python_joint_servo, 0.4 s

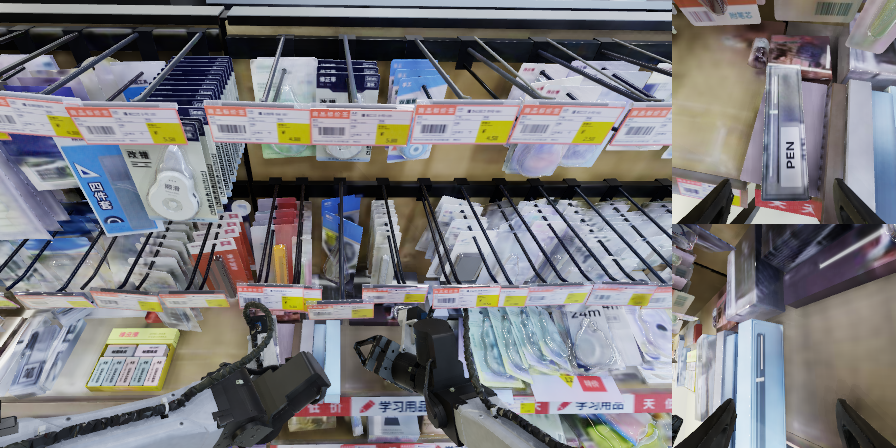R joints 12 58 10 8 -23 42, 246 -113 64, 61 53 -59, -7 -71 -70, 73. L joints -60 68 34 -36 -42 -60, 210 88 101, 71 11 -69, 13 -99 -2, 70. Camera -94 -14 749, 72 -5 -69, -5 -100 1
right.servo_j([0.202, 1.017, 0.176, 0.142, -0.406, 0.739])
right.gripper.move(0.073)
left.servo_j([-1.055, 1.180, 0.596, -0.630, -0.741, -1.047])
left.gripper.move(0.070)

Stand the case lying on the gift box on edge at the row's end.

left.servo_j([-0.858, 1.295, 0.569, -0.367, -0.666, -0.818])
